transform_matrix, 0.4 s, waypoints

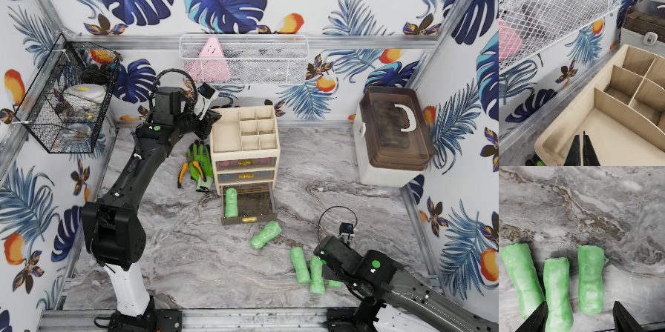R 143 -232 105, 40 -6 -92, -15 -99 0, 59. L 530 113 295, 63 -64 -44, -73 -68 -4, 5. Camera -86 26 944, 56 -1 -83, -1 -100 1
right matrix: 0.905 -0.151 0.397 0.143 -0.136 -0.989 -0.065 -0.232 0.402 0.004 -0.916 0.105; gripper: 0.059
left matrix: 0.275 -0.728 0.628 0.530 -0.345 -0.685 -0.642 0.113 0.897 -0.039 -0.439 0.295; gripper: 0.005

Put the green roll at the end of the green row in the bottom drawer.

right matrix: 0.914 -0.155 0.376 0.142 -0.137 -0.988 -0.072 -0.246 0.383 0.014 -0.924 0.036; gripper: 0.060
left matrix: 0.356 -0.722 0.594 0.526 -0.356 -0.692 -0.628 0.116 0.864 0.012 -0.504 0.270
